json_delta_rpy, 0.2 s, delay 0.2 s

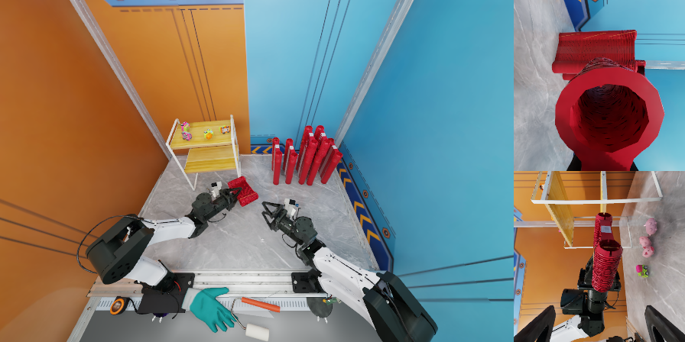R 243 -94 182, 66 75 -3, -3 -1 -100, 82. L 341 21 172, 68 -73 -10, 8 -6 99, 22. Camera -54 -62 794, 64 0 -77, 0 -100 0

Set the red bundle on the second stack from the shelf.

{"right": {"position": {"x": -0.2, "y": -0.2, "z": 0.0}, "grip": 0.89}, "left": {"position": {"x": -0.1, "y": 0.2, "z": 0.5}, "grip": 0.00}}
